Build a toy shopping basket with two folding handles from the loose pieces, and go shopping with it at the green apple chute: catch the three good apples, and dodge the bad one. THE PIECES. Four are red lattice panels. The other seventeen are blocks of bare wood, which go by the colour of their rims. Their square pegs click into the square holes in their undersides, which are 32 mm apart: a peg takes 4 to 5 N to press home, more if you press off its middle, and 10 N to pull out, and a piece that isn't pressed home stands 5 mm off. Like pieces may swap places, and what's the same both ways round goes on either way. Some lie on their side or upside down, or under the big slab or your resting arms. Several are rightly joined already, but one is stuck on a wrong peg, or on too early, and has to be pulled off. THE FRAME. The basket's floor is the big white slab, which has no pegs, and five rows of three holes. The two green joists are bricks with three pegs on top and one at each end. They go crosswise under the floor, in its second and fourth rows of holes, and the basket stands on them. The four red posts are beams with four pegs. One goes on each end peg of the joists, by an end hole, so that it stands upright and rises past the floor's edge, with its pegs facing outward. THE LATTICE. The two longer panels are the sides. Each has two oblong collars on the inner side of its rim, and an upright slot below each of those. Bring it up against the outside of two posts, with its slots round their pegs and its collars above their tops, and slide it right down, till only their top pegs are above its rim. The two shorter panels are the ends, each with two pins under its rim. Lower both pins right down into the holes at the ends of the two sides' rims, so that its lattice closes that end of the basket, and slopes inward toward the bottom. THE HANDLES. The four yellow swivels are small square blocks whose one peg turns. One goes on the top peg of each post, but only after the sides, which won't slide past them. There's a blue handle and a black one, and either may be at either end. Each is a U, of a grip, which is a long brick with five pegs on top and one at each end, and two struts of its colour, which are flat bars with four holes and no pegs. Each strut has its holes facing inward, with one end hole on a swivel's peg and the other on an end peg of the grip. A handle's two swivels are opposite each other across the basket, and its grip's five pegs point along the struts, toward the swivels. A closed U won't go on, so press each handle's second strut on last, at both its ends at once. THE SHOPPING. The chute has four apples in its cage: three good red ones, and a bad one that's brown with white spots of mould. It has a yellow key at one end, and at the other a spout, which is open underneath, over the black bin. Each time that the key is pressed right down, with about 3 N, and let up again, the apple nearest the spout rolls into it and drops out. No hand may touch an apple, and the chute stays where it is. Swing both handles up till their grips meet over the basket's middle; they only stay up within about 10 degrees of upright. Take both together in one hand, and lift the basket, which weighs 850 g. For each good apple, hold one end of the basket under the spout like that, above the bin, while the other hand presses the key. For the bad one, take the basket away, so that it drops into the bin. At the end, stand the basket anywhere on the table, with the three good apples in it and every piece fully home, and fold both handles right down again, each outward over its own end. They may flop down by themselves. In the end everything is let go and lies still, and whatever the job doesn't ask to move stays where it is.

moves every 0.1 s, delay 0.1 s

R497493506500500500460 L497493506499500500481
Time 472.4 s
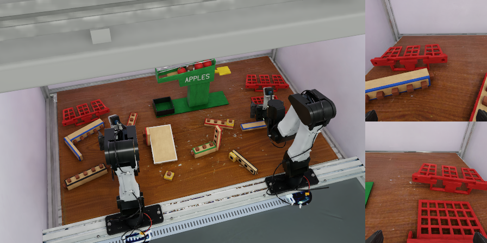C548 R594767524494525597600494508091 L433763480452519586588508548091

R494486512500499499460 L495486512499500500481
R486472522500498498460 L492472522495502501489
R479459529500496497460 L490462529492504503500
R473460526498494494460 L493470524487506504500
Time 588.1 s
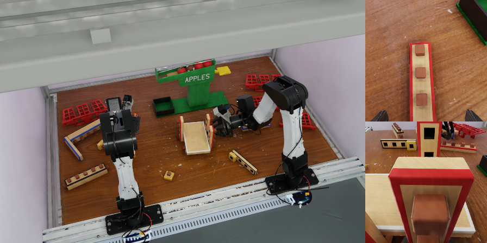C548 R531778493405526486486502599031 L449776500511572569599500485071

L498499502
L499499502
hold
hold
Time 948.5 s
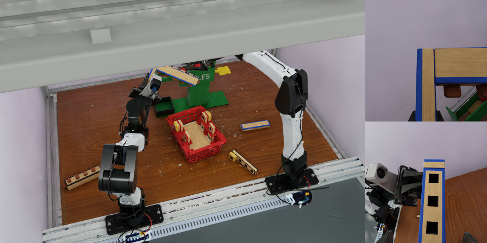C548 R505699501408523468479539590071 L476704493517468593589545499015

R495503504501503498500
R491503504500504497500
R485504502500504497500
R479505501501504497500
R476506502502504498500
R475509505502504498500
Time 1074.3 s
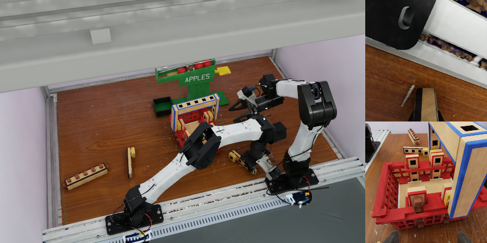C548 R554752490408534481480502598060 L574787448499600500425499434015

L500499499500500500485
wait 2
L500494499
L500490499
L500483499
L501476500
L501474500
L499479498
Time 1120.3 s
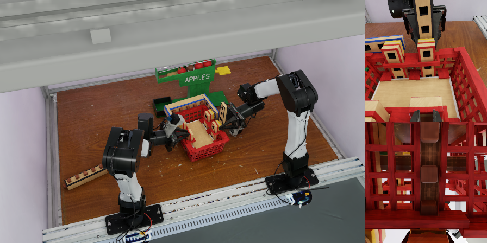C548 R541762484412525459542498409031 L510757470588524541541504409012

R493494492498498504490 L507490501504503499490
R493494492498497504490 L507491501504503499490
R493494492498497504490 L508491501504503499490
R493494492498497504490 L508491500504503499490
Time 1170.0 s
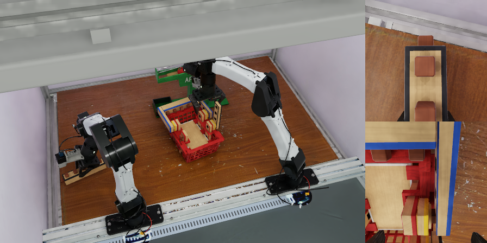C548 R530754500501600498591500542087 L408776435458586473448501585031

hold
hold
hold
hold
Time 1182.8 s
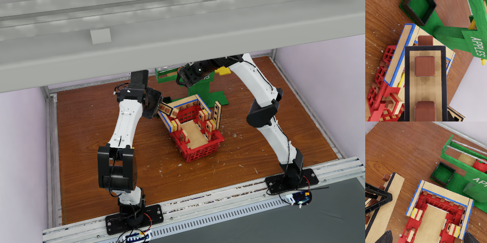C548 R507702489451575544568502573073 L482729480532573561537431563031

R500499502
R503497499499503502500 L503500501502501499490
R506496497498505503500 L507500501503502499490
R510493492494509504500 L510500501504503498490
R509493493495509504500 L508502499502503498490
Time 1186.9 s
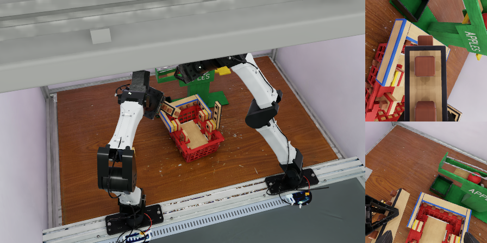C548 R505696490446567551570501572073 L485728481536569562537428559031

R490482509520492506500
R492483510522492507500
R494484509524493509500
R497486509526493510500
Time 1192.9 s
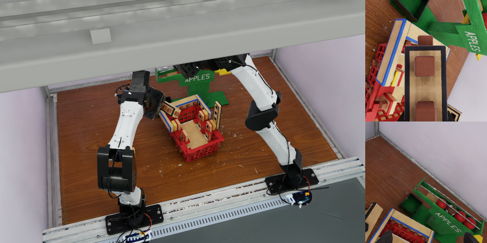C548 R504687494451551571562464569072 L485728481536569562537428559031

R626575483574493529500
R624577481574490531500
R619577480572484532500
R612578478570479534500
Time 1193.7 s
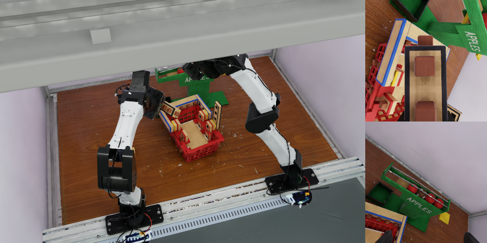C548 R515685495475545586569446549072 L485728481536569562537428559031

R590584472563464534500
R587584471562462534500
R585584470562461535500
R583584470561460535500
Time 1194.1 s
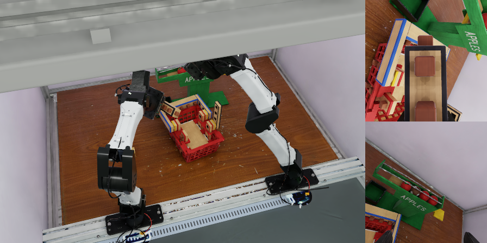C548 R517685496479544587569444545072 L485728481536569562537428559031

R583584470561460535500
R582584470561459535500
R582584470561459535500
R582584470561459535500
R582584470561459535500
R582584470561459535500
R582584470561459535500
R582584470561459535500
R582584470561459535500
R582584470561459535500
R582584470561459535500
R582584470561459535500
R582584470561459535500
R582584470561459535500
R582584470561460535500
R582584470561460535500
R582584470562460535500
R582584470562460535500
R507499500499500497500
R514500500498500493500
R519503500498500490500
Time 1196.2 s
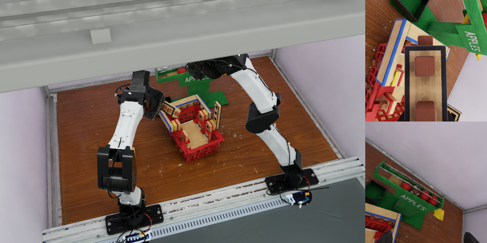C548 R518684495478543587570445545072 L485728481536569562537428559031

R516515502496500484500
R507534505494500476500
R497552508492499469500
R495559510491500466500
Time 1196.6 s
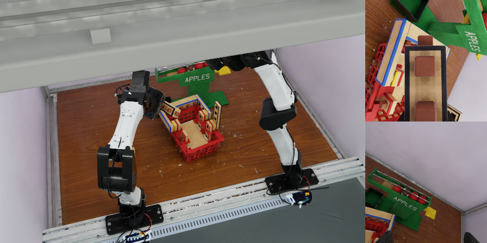C548 R530672492473539588574451545072 L485728481536569562537428559031

R498558509491500467500
R505554508492500469500
R509551506492500470500
R512551506492500471500
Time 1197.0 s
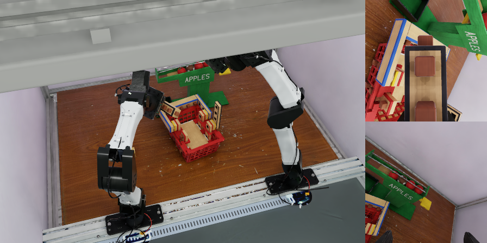C548 R534675493478546586567443547072 L485728481536569562537428559031

R511554505491500470500
R511557505491500469500
R511559504490500469500
R513560504490500469500
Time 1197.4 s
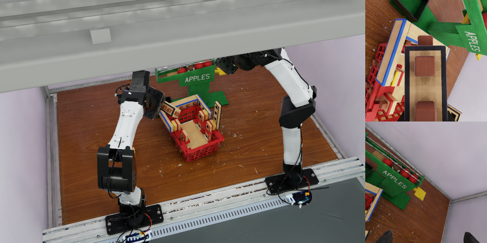C548 R542677492481549585562439549072 L485728481536569562537428559031

R515561503490500469500
R495561506493498477500
R474561510496495485500
R459561513499492492500
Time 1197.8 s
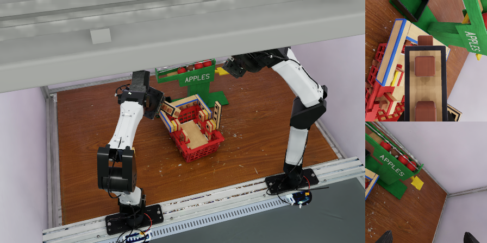C548 R547680491483552584557436551072 L485728481536569562537428559031

R463559513499494491500
R462557513500493494500
R463556513502493496500
R462562512504491497500
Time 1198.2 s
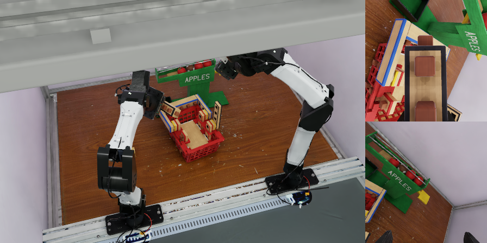C548 R539682492473546584558438553072 L485728481536569562537428559031

R464564511505491499500
R466564510507491500500
R470563509508491502500
R475564507509491502500
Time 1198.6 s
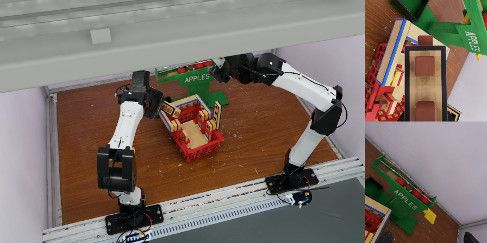C548 R532685493460534585562441552072 L485728481536569562537428559031

R481565505510492502500
R486566504511492502500
R492567501512493502500
R497569499512494502500
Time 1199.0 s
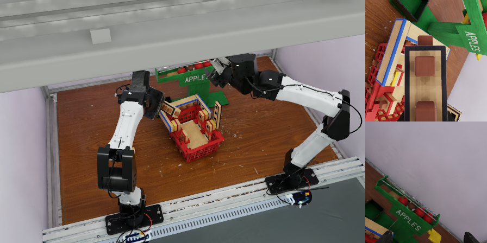C548 R530686492449515585567444550072 L485728481536569562537428559031

R504569497513495502500
R508569496512496501500
R507568497509497497500
R506567498507498495500
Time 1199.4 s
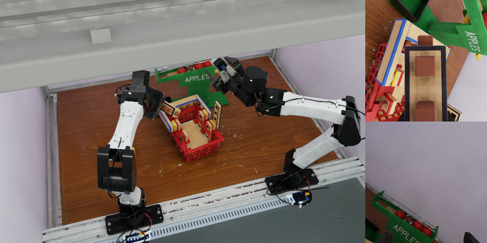C548 R533688490445493583573448544072 L485728481536569562537428559031

R505570498505498492500
R502576501501499488500
R498578503499500485500
R495579505497500483500
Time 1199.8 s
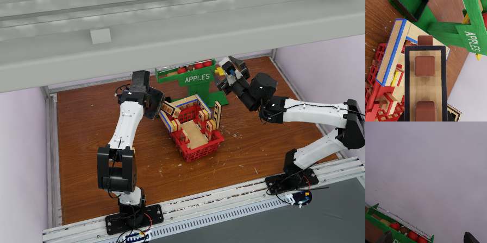C548 R536685488445480581578453541072 L485728481536569562537428559031

R493584505496500481500
R492587506495500479500
R492589506494500479500
R492589506494500478500
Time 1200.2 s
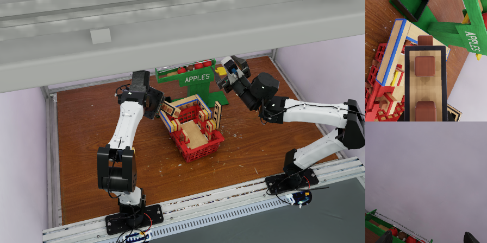C548 R537683488445477581579454540072 L485728481536569562537428559031

R492589506494500478500
R492589506494501478500
R492589506494501478500
R492589506494501478500
R492589506494501478500
R492589506494501478500
R500500500500500500500
R500500500
R500504500
R493540503497500491500
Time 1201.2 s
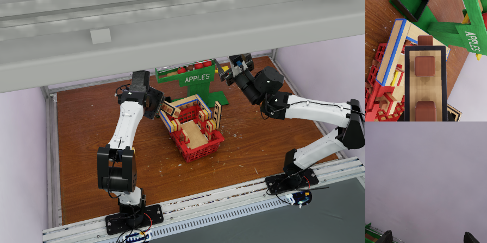C548 R540670487448468579583461539072 L485728481536569562537428559031

R482566506495500483500
R480569507494500482500
R480569507494500482500
R480569507494500482500
R480569507494500482500
R480568507494500482500
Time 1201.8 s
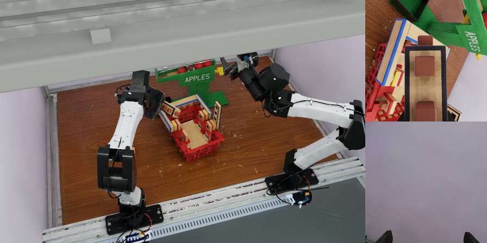C548 R541667486449465579585464538072 L485728481536569562537428559031

R478573503494499481500 L503499500501501500490
R477574498495499482500 L507498500503503500490
R476577490495497481500 L510497500504504499490
R479569491496498483500 L507497500503503499490
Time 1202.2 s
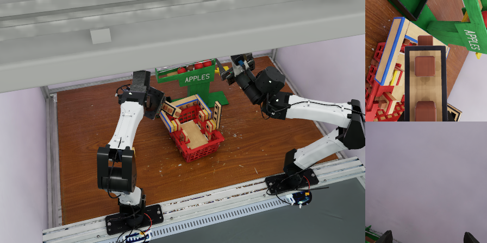C548 R538673486446471579582459540072 L486728481537569562538427558031

R480570488496498483500 L507495501503503499490
R485563493497499485500 L506496501503503499490
R482570487497498484500 L505496501503502500490
R481575484498497482500 L503497501
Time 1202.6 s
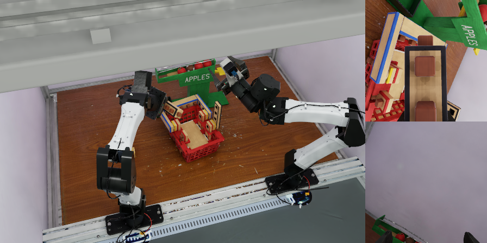C548 R534681482441476577577454544072 L488728481539567563538426556031

R484568487498498484500 L501498500
R486568488499498483500
R486569486499498483500
R484576480500496482500
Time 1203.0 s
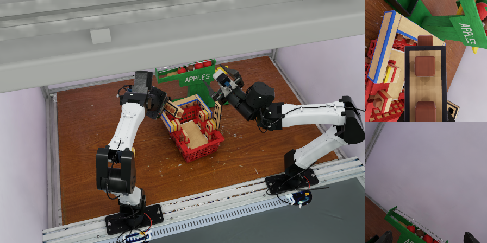C548 R529688477436481575571448547072 L488727481539567563538426555031

R487570485500497483500
R489569487500498483500
R490567485501497484500
R487574480501496482500
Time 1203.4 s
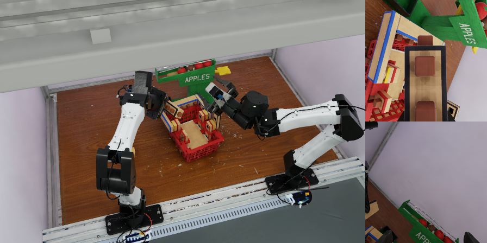C548 R524697471431486571564442550072 L488727481540566564539425554031

R491570485501497483500
R494568487502497483500
R494567486502497483500
R489574482503495482500
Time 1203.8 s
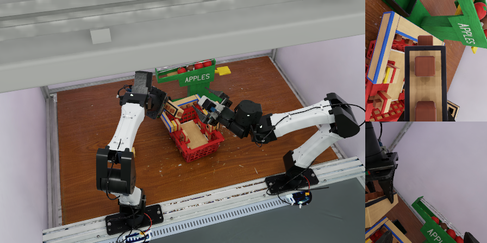C548 R519706466427492568556436553072 L488727481540566564539425554031

R487578481504494480500
R485579486504494480500
R486573489504494482500
R487566491503494484500
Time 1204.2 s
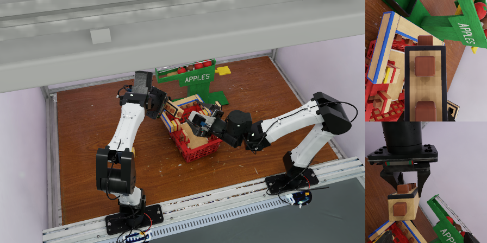C548 R511718461423499564545428553072 L488727481540566564539425554031

R495555493503495487500
R497546496502496490500
R498540499501497492500
R497541501501497492500
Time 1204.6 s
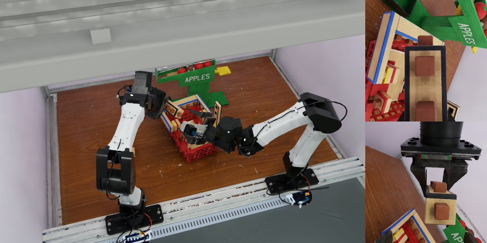C548 R506726460421504561537424553072 L488727481540566564539425554031

R498539501501497492500
R502536502501498492500
R502534501501497492500
R501534501501497493500 L503500499
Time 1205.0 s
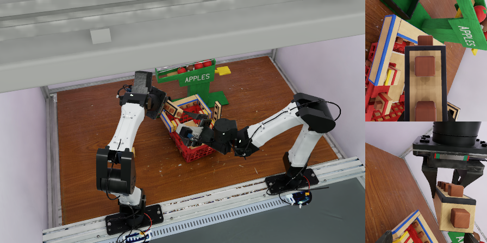C548 R503729460421506561535423553072 L487727481538566564539425554031

R501534501501496493500 L503501499
R500534501500496493500 L503501500
R502532500500496493500 L502501500
R504529499500497494500 L502501500
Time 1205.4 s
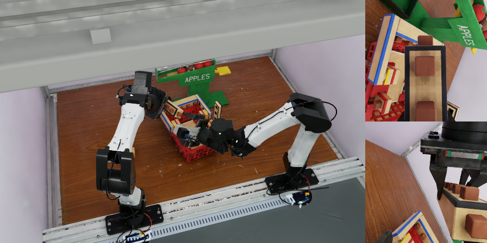C548 R501732462420507560533422553072 L488727481539566565539425553031

R506528498500497494500 L502502499
R506528497500497494500 L502502499
R506528497500497495500 L502502499
R507528497500497495500 L502503499
R507528497500497494500 L502503500
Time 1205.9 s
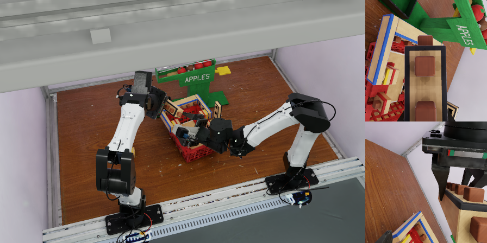C548 R500732462420507560533422553072 L488727481539566565539425553031

R507527497500497495500 L502503500
R508527497500497495500 L502503500
R507527497500497495500 L502503500
R507527497500497495500 L502503500
R507527497500497495500 L502503500
R507527497500497495500 L502503500
R507527497500497495500 L502502500
R508527496500497494500 L502502500
R508526496500497494500 L501502500
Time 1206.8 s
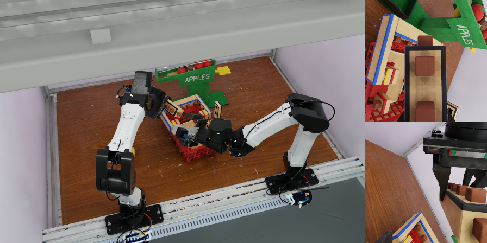C548 R500733462420507559533422554072 L488727481539566565539425553031

R508524498500499494500 L500502500
R508521500500500494500 L499502500
R508521500500500494500 L499502500
R508521500500500494500 L499502500
R508521500500500494500 L499502500
R508521500500500494500 L499502500
R508521500500500494500 L499502500
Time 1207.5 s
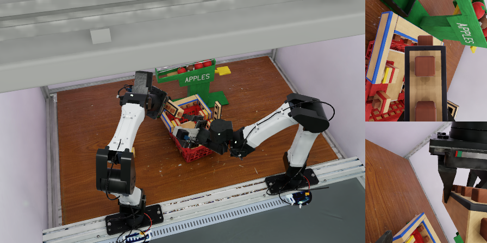C548 R500734461418507558532422554072 L489727481540566564539425553031

R508520501500501494500
R507515502501501495500 L498498501
R504508502501502497500 L498498501
R503505502 L498498501
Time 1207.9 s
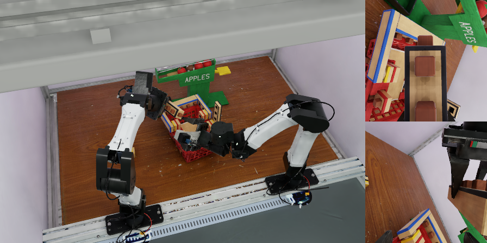C548 R501738461418510556528421555072 L489728481540566563539425554031

R507486501500502503500 L498498501
R516452497499500512500 L498498501
R522436496499500517500 L498498501
R520444497499500515500 L498498501
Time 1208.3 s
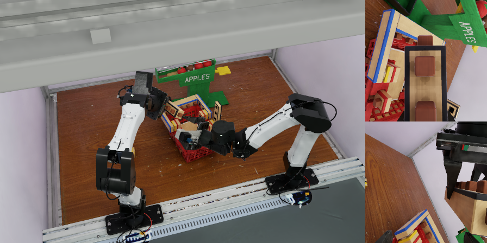C548 R503732461417506556531422555072 L489728481540566563539425554031

R512471498499500508500 L498498501
R504494498 L498499501
R502501499 L499499501
R502501500 L499498501
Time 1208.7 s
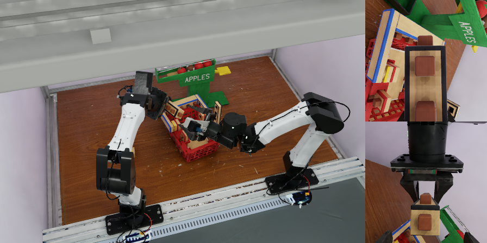C548 R506721460417497555539426555072 L489728481540566563539425554031

R502501500 L498498501
R502501500 L498498501
R502502500 L498498500
R502501500 L499498500
R502501500 L499498500
R502501500 L499498500
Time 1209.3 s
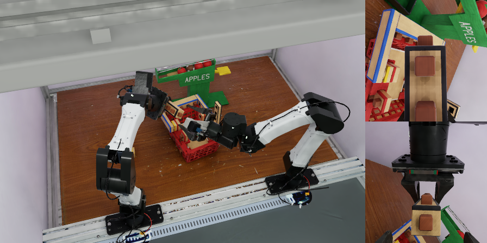C548 R506721460416498555538426555072 L489728481540566563539425554031

R502500500 L498498501
R502500500 L498498500
R502500500 L499498500
R502500500 L499498500
R502500500 L499498500
R502499500 L499498500
R502499501 L499498500
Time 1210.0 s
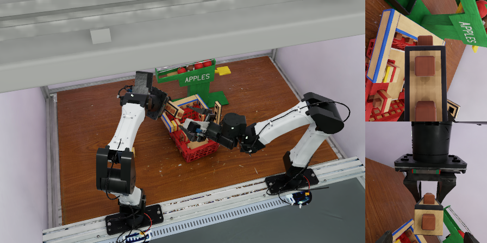C548 R506722460416499555537426555072 L489728481540566563539425554031

R502498502 L499498500
R502498502 L499498500
R502498501 L499498500
R502498501 L499498500
R502498502 L499498500
R502498502 L499498500
R502498502 L499498501
R502498502 L500498501
R498498504 L500497500
R494497507 L500498500
R487497511500502501500 L500498500
R481496513
R484496512 L500498500
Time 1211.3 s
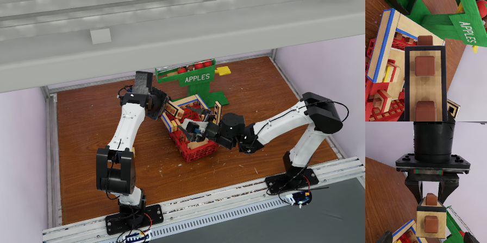C548 R504723460417499555537425555072 L489728481540566563539425554031

R485494511 L500498500
R486492509500501503500 L500498500
R485492509500501503500
R488492508
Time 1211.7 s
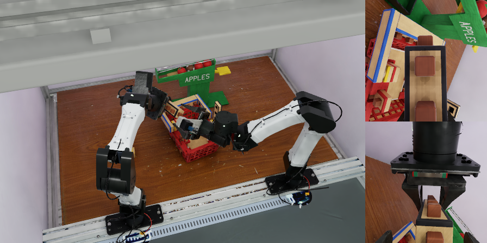C548 R500723463418500557537425555072 L489728481540566563539425554031

R490492508
R490492508500500503500 L500498500
R489493508
R489494507
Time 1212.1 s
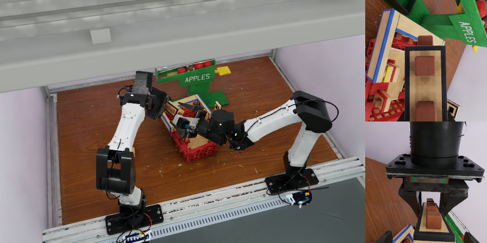C548 R498723465418500557538425554072 L489728481540566563539425554031

R489494507
R491493506
R493493505
R495494504
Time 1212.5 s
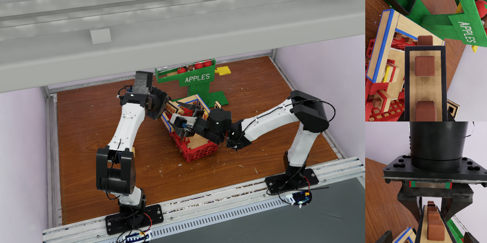C548 R496723466418500557538425554072 L489727481540566563539425554031

R496494504
R496494504
R496494504
R496494504
R496494504
R496494504
R496494504
R496495503
R498497502
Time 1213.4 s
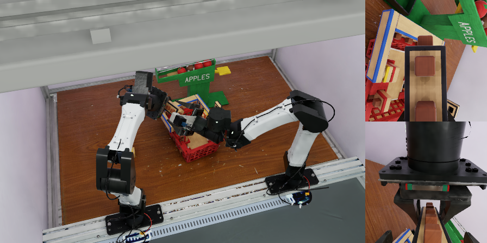C548 R496722467418499557538425554072 L489727481540566563539425554031

R499498500
R499498500
hold
hold
R500498500
R500498500
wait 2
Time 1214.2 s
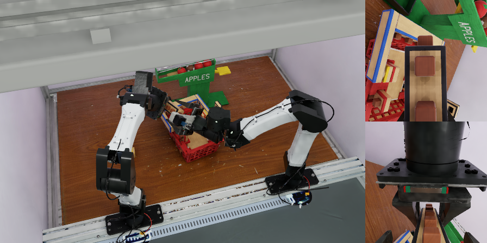C548 R495722467418499557539426554072 L489727481540566563539425554031

hold
R500499500500500501460
R500499500500500501460
R500500500500500500460
R500500500500500500467
